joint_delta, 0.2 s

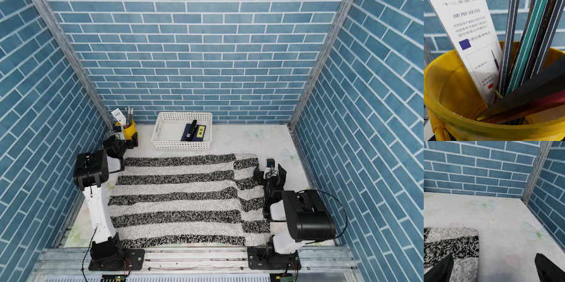R joints -1 88 11 69 8 -7, 363 -331 108, 97 -15 -17, -13 -98 14, 92. L joints 15 141 78 57 16 2, 614 420 63, 99 -2 -11, -2 -100 0, 91. Camera -125 -60 871, 65 0 -76, 0 -100 0

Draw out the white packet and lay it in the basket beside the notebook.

L500486498488499500479
